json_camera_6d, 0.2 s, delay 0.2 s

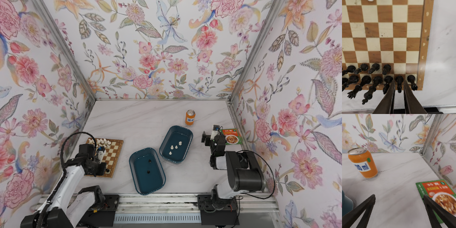R 261 123 925, 9 -51 86, 100 5 -8, 95. L -391 316 824, 1 43 90, 100 6 -4, 18. Camera 882, 1 -63 -77
{"right": {"position": [0.261, 0.123, 0.925], "rotation": [0.005, -0.859, -0.512, 0.995, 0.053, -0.079], "gripper": 0.095}, "left": {"position": [-0.391, 0.316, 0.824], "rotation": [0.072, -0.901, 0.429, 0.997, 0.061, -0.038], "gripper": 0.018}}

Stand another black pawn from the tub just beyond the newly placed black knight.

{"right": {"position": [0.261, 0.122, 0.925], "rotation": [0.006, -0.858, -0.513, 0.995, 0.054, -0.078], "gripper": 0.095}, "left": {"position": [-0.392, 0.292, 0.809], "rotation": [0.085, -0.958, 0.275, 0.996, 0.088, -0.002], "gripper": 0.018}}
